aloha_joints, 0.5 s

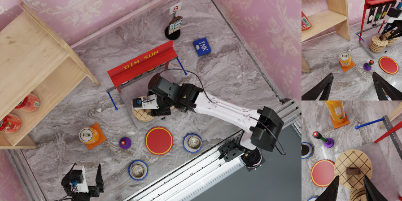R joints 33 98 77 -41 -19 -30, 323 -34 155, 20 51 -84, 92 -38 -1, 50. L joints 16 42 44 -43 41 29, 238 262 242, 73 -46 -50, -53 -85 0, 81. Camera 186 39 1144, 15 -9 -98, -51 -86 0
[0.286, 0.730, 0.765, -0.750, 0.710, 0.510, 0.87, 0.577, 1.716, 1.348, -0.718, -0.327, -0.529, 0.54]

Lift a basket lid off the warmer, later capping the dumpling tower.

[0.286, 0.730, 0.765, -0.750, 0.710, 0.509, 0.86, 0.592, 1.758, 1.330, -0.622, -0.325, -0.501, 0.52]
